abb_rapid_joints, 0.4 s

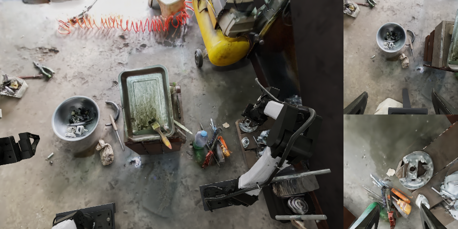R joints -34 124 65 -20 1 8, 329 -508 251, 17 -11 -98, -67 -74 -3, 54. L joints 13 77 99 -84 6 12, 275 338 643, 48 1 -88, 0 -100 -1, 92. Camera 109 -66 1156, 31 -6 -95, -18 -98 0
T_ROB_R: MoveAbsJ [-34.0,124.4,65.2,-19.7,0.6,8.3], vmax, fine, tool0;
T_ROB_R: g_MoveTo 54.4;
T_ROB_L: MoveAbsJ [13.4,77.0,99.5,-84.5,6.4,12.2], vmax, fine, tool0;
T_ROB_L: g_MoveTo 91.8;

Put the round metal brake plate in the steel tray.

T_ROB_R: MoveAbsJ [-35.9,136.8,72.7,-15.4,2.6,11.9], vmax, fine, tool0;
T_ROB_R: g_MoveTo 53.8;
